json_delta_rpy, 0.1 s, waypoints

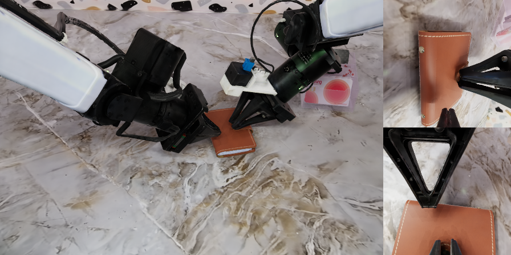R 331 -72 37, -22 69 -69, 93 36 6, 9. L 296 -27 47, 28 -70 -66, 25 -61 75, 0. Camera -120 -14 517, 67 4 -74, 5 -100 -1

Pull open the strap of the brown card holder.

{"right": {"position": {"x": -13.8, "y": -10.0, "z": -3.1}, "rotation": {"roll": -3.5, "pitch": 4.0, "yaw": 0.8}, "grip": 0.08}, "left": {"position": {"x": 1.9, "y": -2.9, "z": 2.6}, "rotation": {"roll": 0.4, "pitch": -0.6, "yaw": 0.1}}}
